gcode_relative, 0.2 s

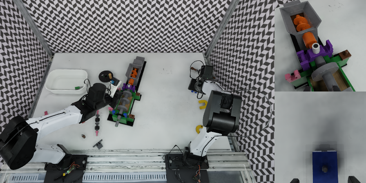R 414 -416 55, 49 -17 -85, -34 -94 -1, 52. L 322 44 146, 66 -56 -49, -64 -76 0, 22. Camera -119 -39 880, 52 -1 -85, -1 -100 1

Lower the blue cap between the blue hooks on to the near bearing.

T1 G91 G1 X2.1 Y-0.7 Z-6.4 A0.0 B0.0 C0.0 S52.4
T2 G91 G1 X0.0 Y0.0 Z0.0 A0.0 B0.0 C0.0 S21.7
